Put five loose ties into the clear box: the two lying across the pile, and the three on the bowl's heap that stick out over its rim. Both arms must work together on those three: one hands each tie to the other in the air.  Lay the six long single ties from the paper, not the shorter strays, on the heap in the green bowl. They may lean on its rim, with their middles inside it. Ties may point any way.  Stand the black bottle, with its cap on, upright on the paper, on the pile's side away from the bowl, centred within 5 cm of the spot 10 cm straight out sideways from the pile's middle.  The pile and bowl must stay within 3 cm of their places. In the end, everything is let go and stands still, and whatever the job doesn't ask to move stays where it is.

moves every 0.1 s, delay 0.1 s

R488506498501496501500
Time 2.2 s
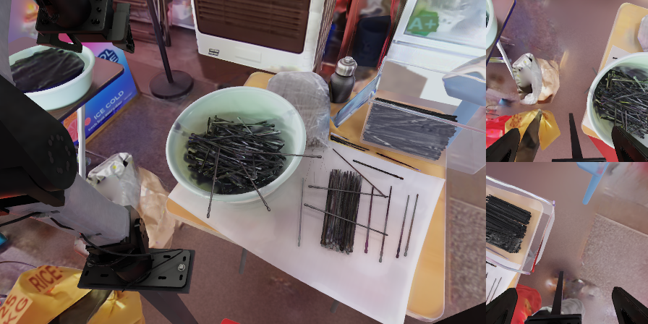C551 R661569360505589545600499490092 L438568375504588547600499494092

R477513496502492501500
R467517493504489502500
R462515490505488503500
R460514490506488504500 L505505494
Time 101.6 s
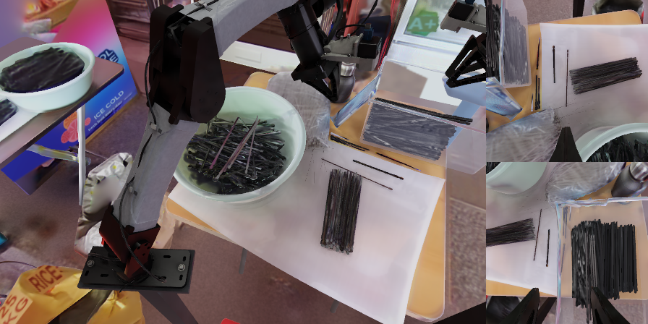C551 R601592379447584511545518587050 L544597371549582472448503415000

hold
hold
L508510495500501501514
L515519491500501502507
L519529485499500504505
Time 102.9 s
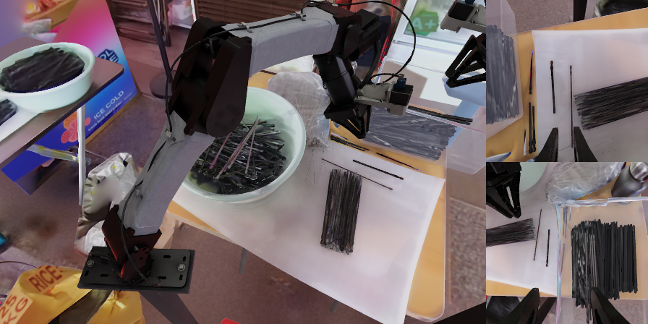C551 R601592379447584511545518587050 L562615363549583472445505417018

L519538482500498507500
L512527488500498506500
L509522489500498506500
L510521491501498505500
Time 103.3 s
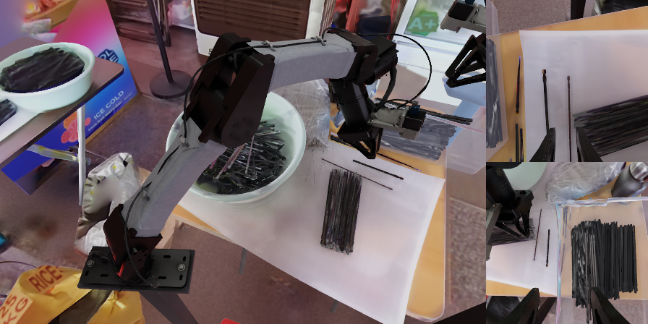C551 R601592379447584511545518587050 L568625358546584471444502417023

L513520491502498504500
L511513492502498503500
L510508494502498503507
L510505497503498502507
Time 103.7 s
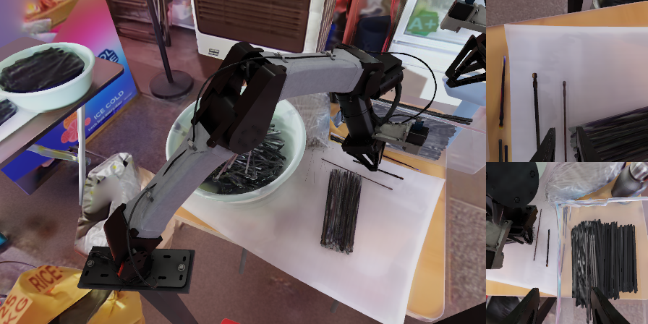C551 R601592379447584511545518587050 L571632355543585470444499417024

L510506497503498501500
L509507496502499502500
L508507495502499502500
L507507495502499502500
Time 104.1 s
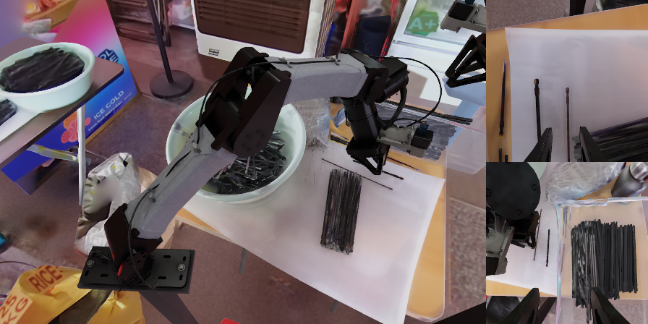C551 R601592379447584511545518587050 L574634354543585471444500417029

L507506495502499502500
L507505496502499502500
L506503497502499502500
L504501498503499502500
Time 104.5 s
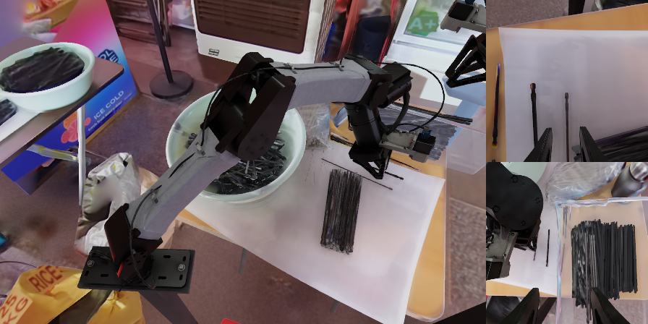C551 R601592379447584511545518587050 L575636353542585470444499417029

L503499499503499502500
L502499499502499501500
L501499498
L501500498
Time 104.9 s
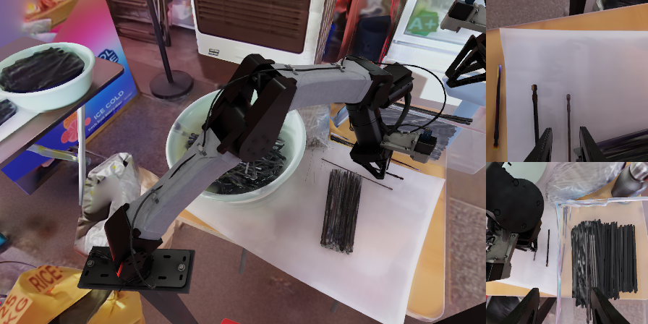C551 R601592379447584511545518587050 L576636353542586471444499417029

L501500498
hold
hold
hold
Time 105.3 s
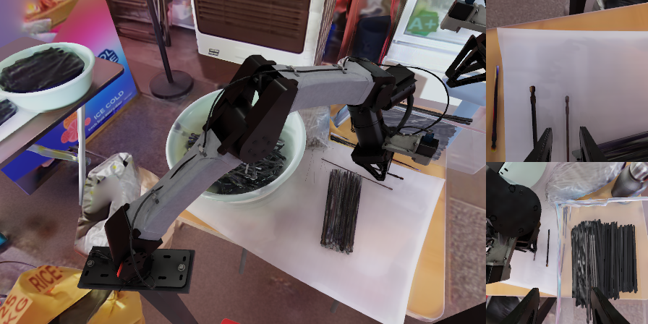C551 R601592379447584511545518587050 L576636352542586472444499417029

hold
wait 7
L501509498
L504519495
L503528494
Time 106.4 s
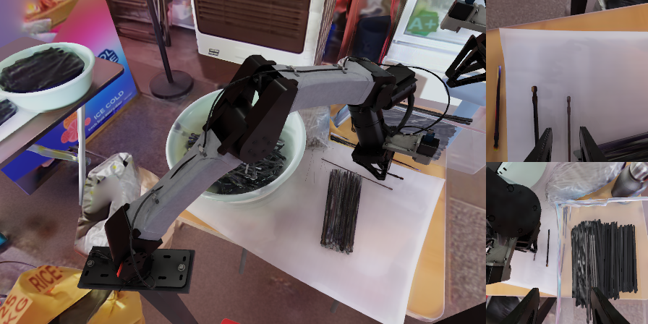C551 R601592379447584511545518587050 L577636353543586473445502417029

L498537490498500504500
L495533491498500505500
L494526493498500505500
L494519495498500504500
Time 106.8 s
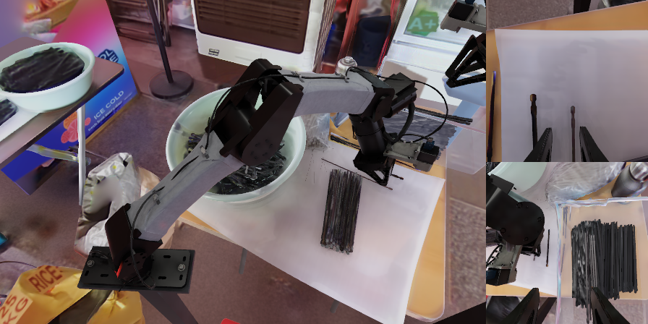C551 R601592379447584511545518587050 L579641352544586473445503417029

L495515496499500503500
L495514496499500503500
L495515496499500503500
L495513496499500503471
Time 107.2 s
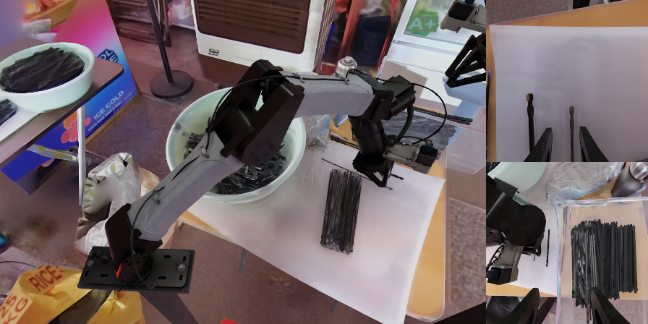C551 R601592379447584511545518587050 L578642352543586473445502417029

L497509497499500502471
L497507499500500502491
L497506499
L497506499
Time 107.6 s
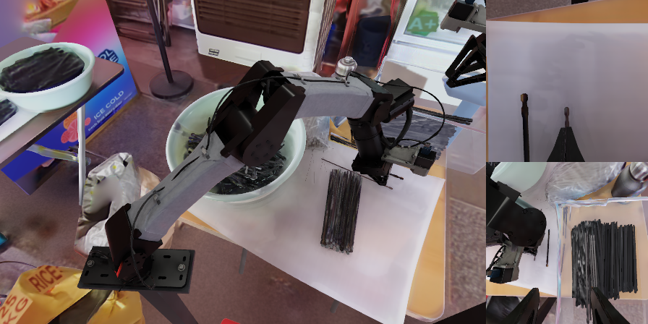C551 R601592379447584511545518587050 L578644351543586473445501417003

L497506499
L497492499
L496478498
L493457500
L493437503502500496499
L491420507505500491498
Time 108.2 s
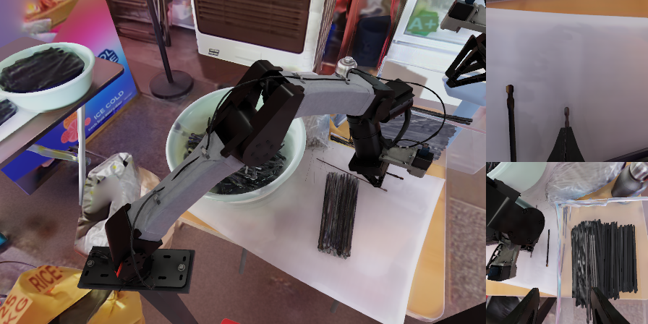C551 R601592379447584511545518587050 L574643349536588470445494417003

L497424509506500488499
L491413509506501487499
L482414509506501488499
L475413511506501489499
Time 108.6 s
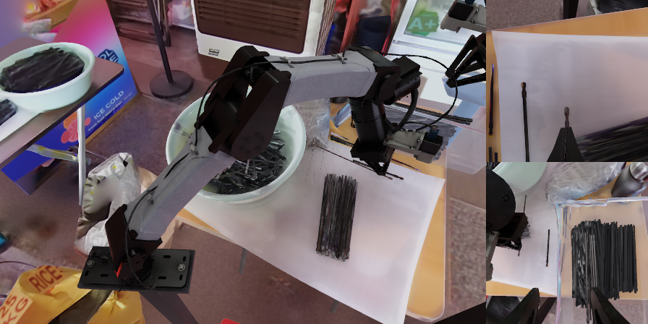C551 R601592379447584511545518587050 L571628349538588471445497417003

L482429512505501489498
L481426511506501489499
L478423509505502489499
L485431508506502488498
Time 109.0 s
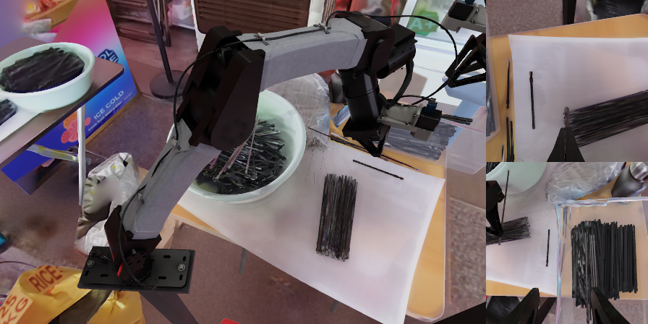C551 R601592379447584511545518587050 L564615350538588472445498416003

L487422512508501485498
L483417509507501485499
L487429508506501486498
L494441507506502486498
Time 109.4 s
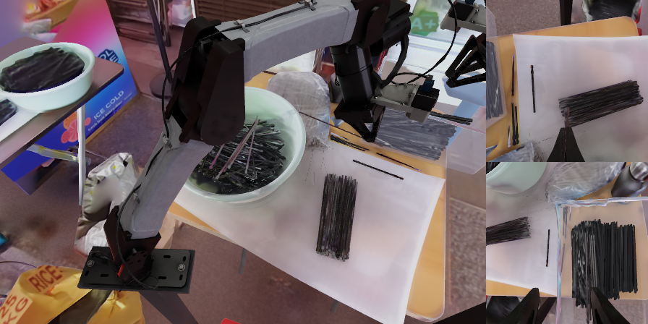C551 R601592379447584511545518587050 L558603351540588474445500416003

L497455504505502488498
L497462502504502490498
L497463502504502490498
L497463502504502490498
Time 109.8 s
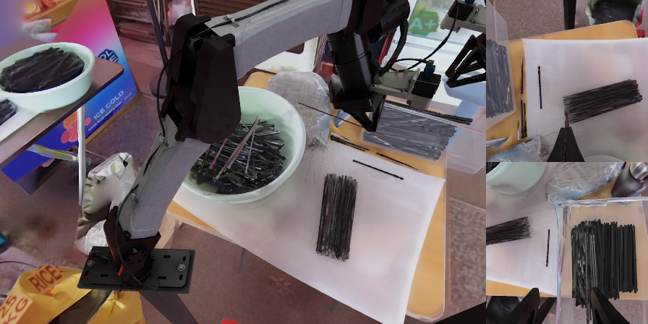C551 R601592379447584511545518587050 L558599352542587475445503416003

L497466502503501491499
L498473501502501493499
L499486500501500497498
hold
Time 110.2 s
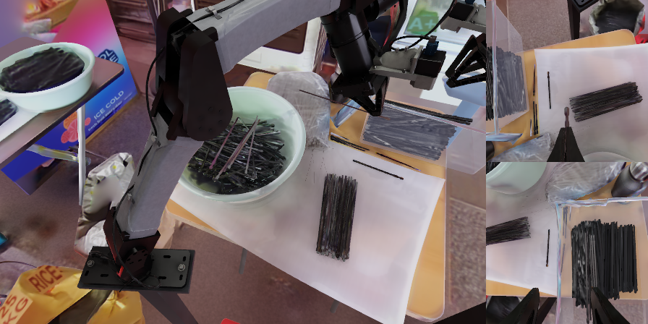C551 R601592379447584511545518587050 L557590353550584478445511417003

L500507500
L500507500
L500507500
L500507500
L500506500
L500506500
L500506500
L500506500
L500506500
L500506500
L500506500
L500505500
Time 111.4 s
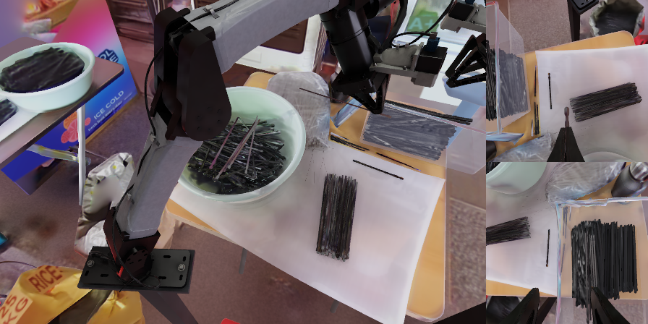C551 R601592379447584511545518587050 L557589353550584478445511417003

L501503501
L501502501
L501501501
L488507502
L476512504499500501499
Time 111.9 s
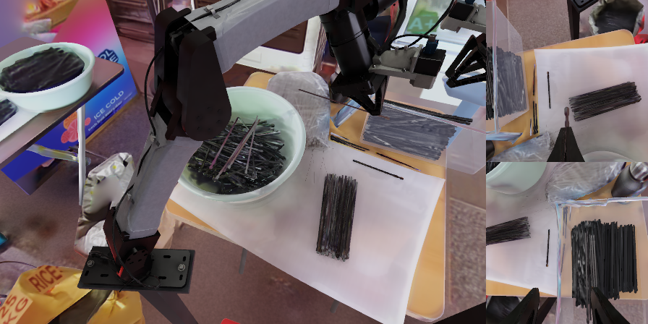C551 R601592379447584511545518587050 L557591353549584478445510417003

L462511503
L458497506501501497499
L457489504503502495498
L460491503503504495499
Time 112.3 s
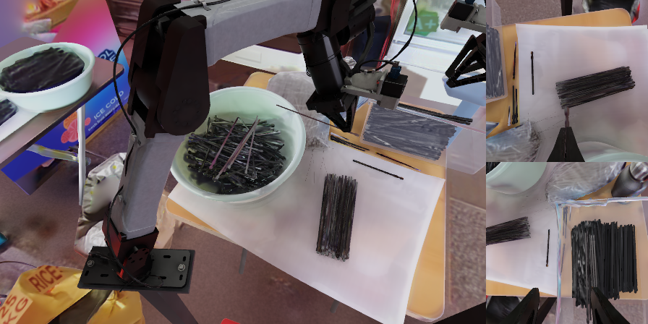C551 R601592379447584511545518587050 L547601354542587475447501415003

L461496501502504495498
L462500502501504495498
L461500502501504496498
L462499502502505495499
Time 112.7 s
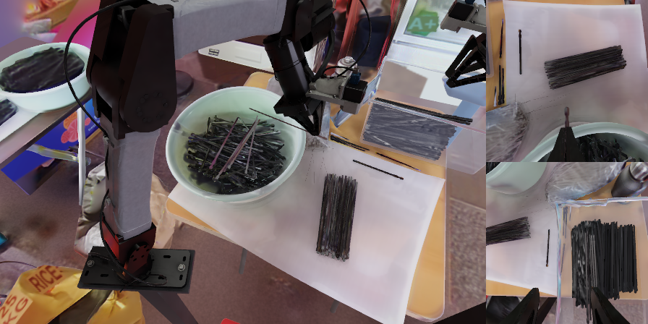C551 R601592379447584511545518587050 L531605356540588474448499415003

L463499502502505495499
L463500502502505495498
L463502502502505495499
L463504502502505495498
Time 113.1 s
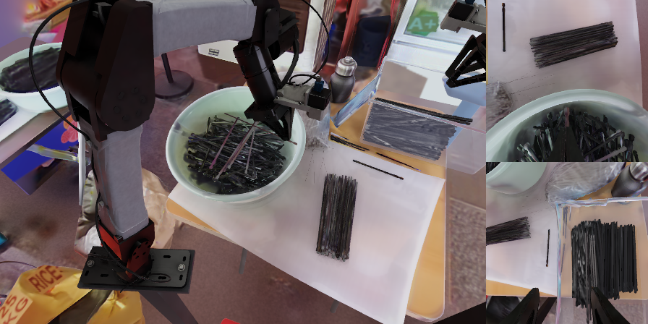C551 R601592379447584511545518587050 L519610357538588472447496415003

L468508501502504495498
L472511501503504495498
L485513500503504494498
L494513500504504494498
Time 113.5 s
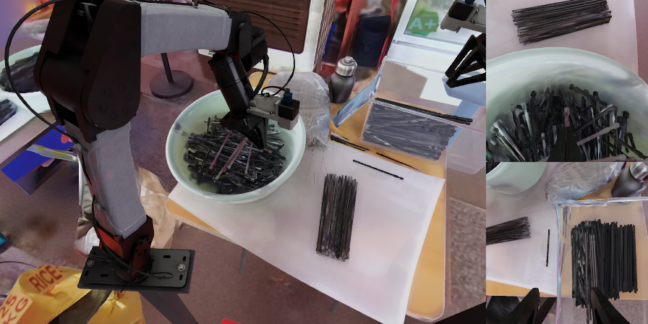C551 R601592379447584511545518587050 L506618358537588470447494415003

L500504499503504494498
L500497498502503495498
L500497498501503496498
L500497498501502497498
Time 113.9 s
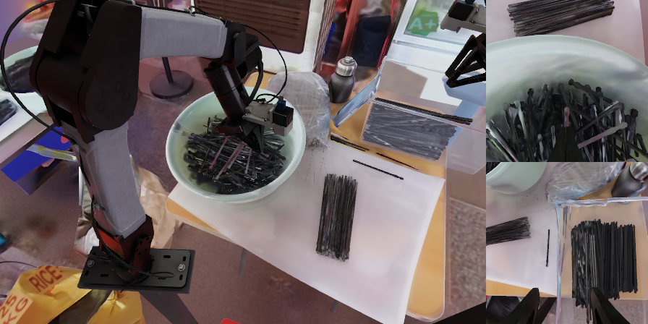C551 R601592379447584511545518587050 L506620358539588472446497416003

L499496498501502497516
L499495499501502497516
L500480503501501497511
L501465508502501497500
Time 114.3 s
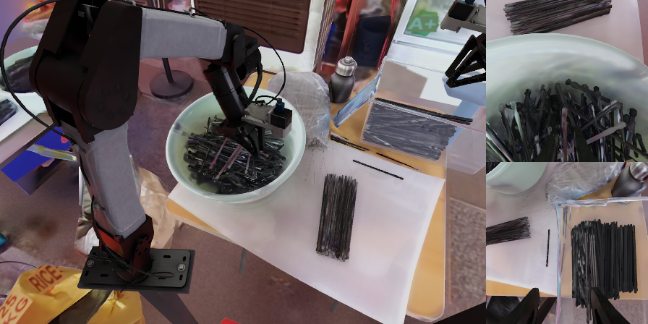C551 R601592379447584511545518587050 L505621358538588470445496417017

L512457521503495493500
L522458532505489488500
L526466533502485487500
L528473532499483488500
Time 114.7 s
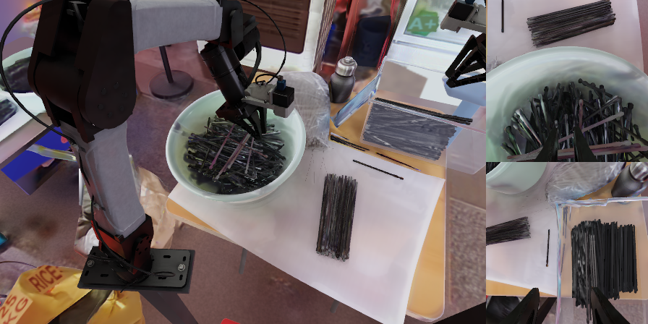C551 R601592379447584511545518587050 L507611363544586475448502414017

L531477534498482488500
L531480534496481489500
L531481534495480489500
L531480534495480488500
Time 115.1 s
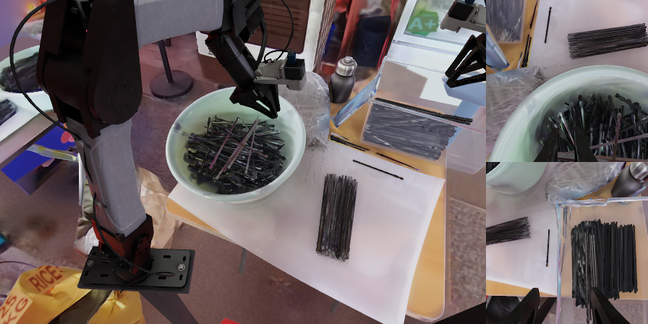C551 R601592379447584511545518587050 L516606374557581485463509408017

L531481534495480488500
L531483533494481489500
L531486533494482490500
L532488533494483490500
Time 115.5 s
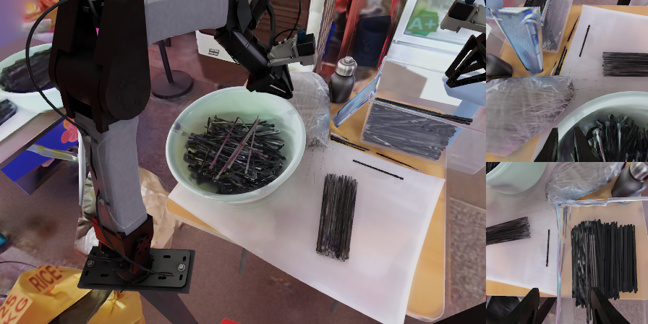C551 R601592379447584511545518587050 L524602385568574498483513402017

L532490533494483489500
L533492531494483489500
L534496529494484490500
L534499530494485491500
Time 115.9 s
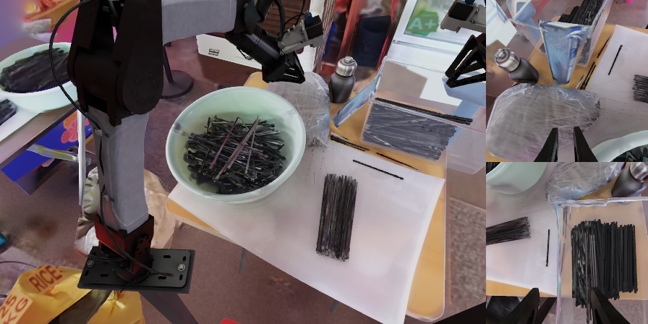C551 R601592379447584511545518587050 L533601397575565510501514401017

L533502532495484492507
L532505533496483492507
L532507533496481491520
L532508533496480490517
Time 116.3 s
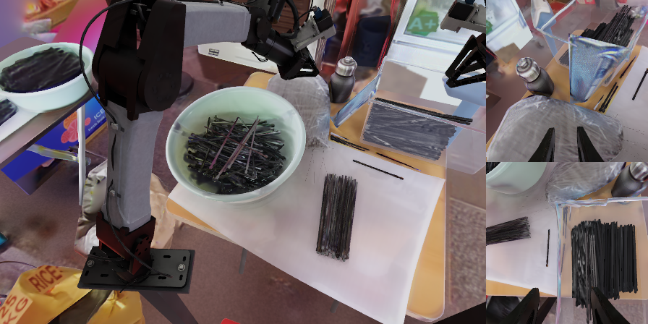C551 R601592379447584511545518587050 L542603408579557520517512402028

L530511533495479490524
L529513533494479490516
L521509524495484494508
L519506523496485494515
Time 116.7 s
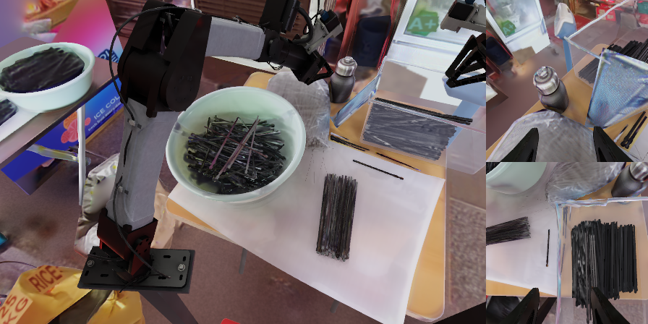C551 R601592379447584511545518587050 L550607416581550533533509406056

L520500524499486493515
L522499524500487492507
L517502517498490495500
L515503514498491496514
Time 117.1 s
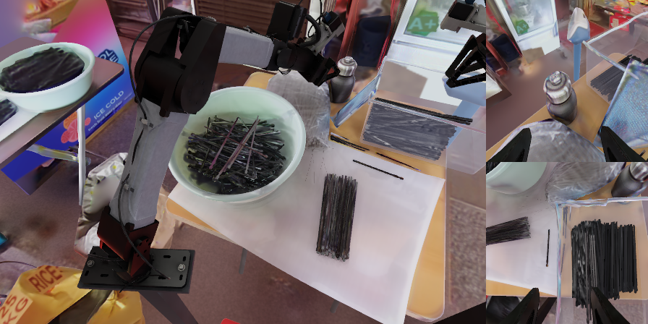C551 R601592379447584511545518587050 L554611423579546542545504411071

L515499514500492496514
L515496514501492495506
L515497512501493496500
L514498511500494496500
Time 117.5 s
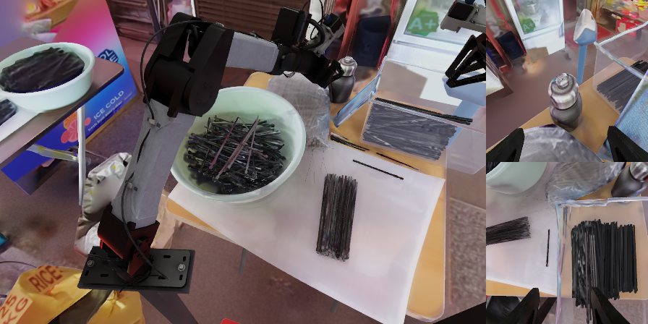C551 R601592379447584511545518587050 L556613426577544546551502414084

L514498511500494496500
L514498511501494496500
L514498510501494497500
L512496507501496497500
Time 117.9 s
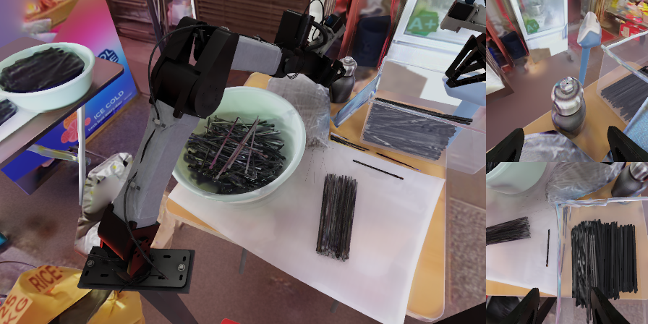C551 R601592379447584511545518587050 L558614428576543548554500416084

L510495505501497498500
L509494504501497498500
L509494504501497498500
L509494504501498498500
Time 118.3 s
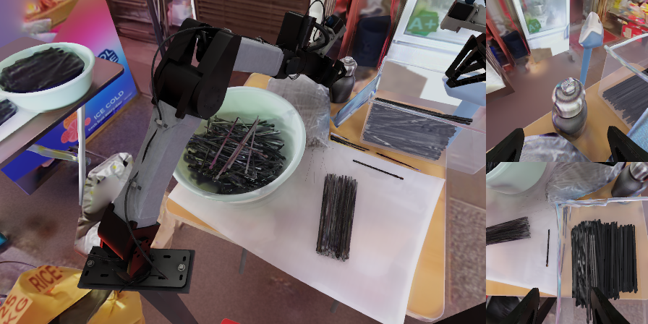C551 R601592379447584511545518587050 L559615429576543550555499417084

L509494503501498498500
L508496501
L505498501
L502500502
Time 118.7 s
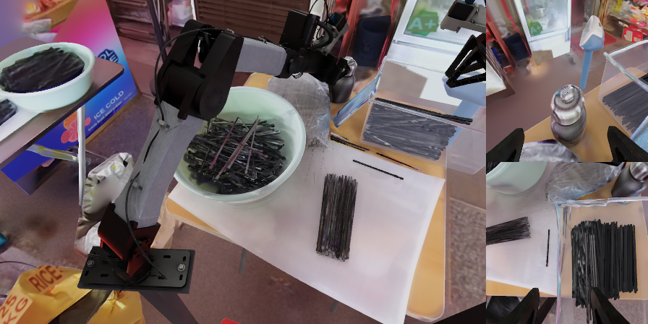C551 R601592379447584511545518587050 L561613430576541551556499417084

hold
hold
hold
hold
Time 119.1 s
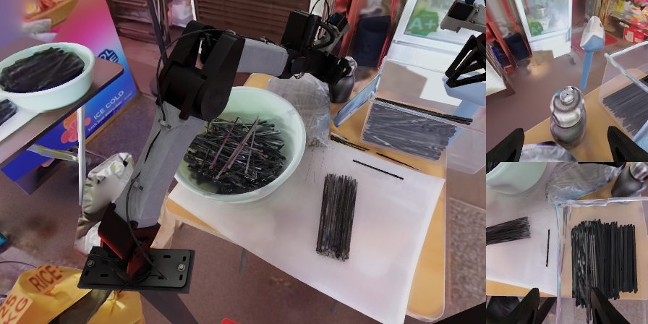C551 R601592379447584511545518587050 L561613430575541552557499418084

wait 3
L507504505
L516507510
L521513512
L523516510
L521515508
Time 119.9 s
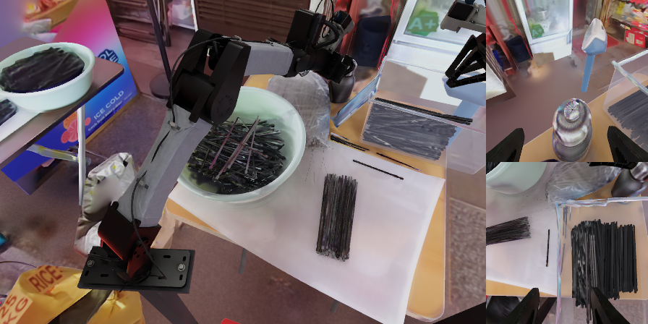C551 R601592379447584511545518587050 L566615434575540552557500418084

L519510507
L512505504
L506502500
L503500498
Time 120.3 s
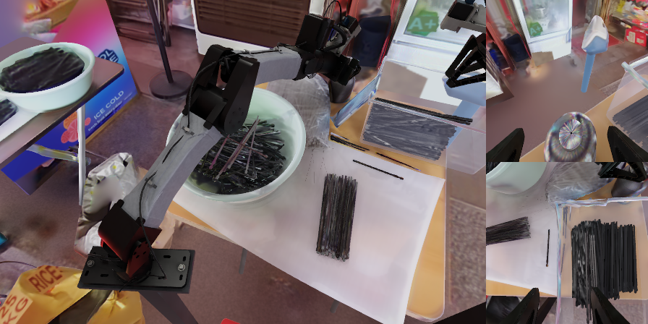C551 R601592379447584511545518587050 L571618437575540552557500418084

L503500497
L503500497
L502503497
L502503497
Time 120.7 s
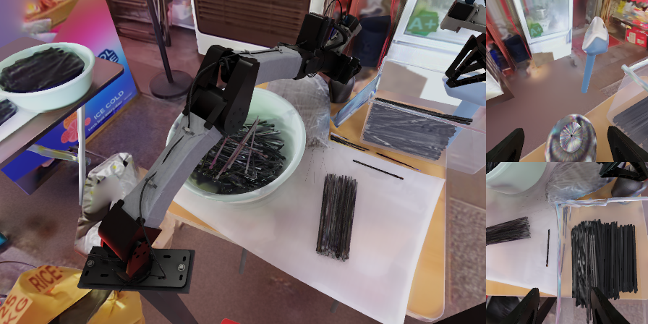C551 R601592379447584511545518587050 L571618437575540552557500418084

L501502498
L501502499500500500460
L501502501500500500460
L501502501500500500460
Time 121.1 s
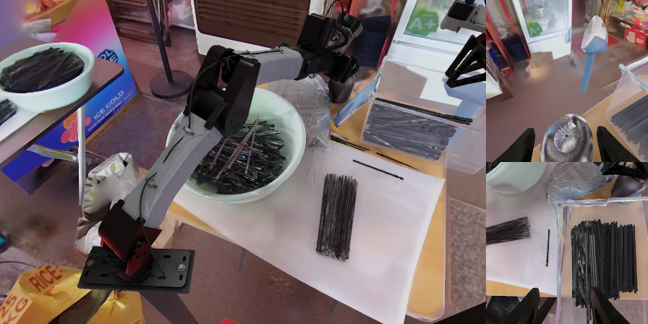C551 R601592379447584511545518587050 L572618437575540552557499418063

L501502501500501500460
L501502500500501500460
L501502500500501500460
L502492498
